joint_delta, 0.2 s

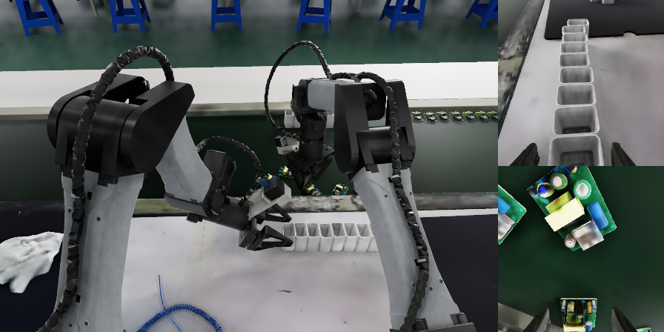R joints 7 154 131 -70 1 -30, 492 -147 5, -4 -3 -100, 59 -80 0, 50. L joints -20 125 52 14 62 56, 308 -68 44, -7 -91 -40, -100 7 0, 57. Camera -109 11 573, 76 -1 -65, -2 -100 -1

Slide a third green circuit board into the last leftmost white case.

R501510494505503501499 L501521499506482501499
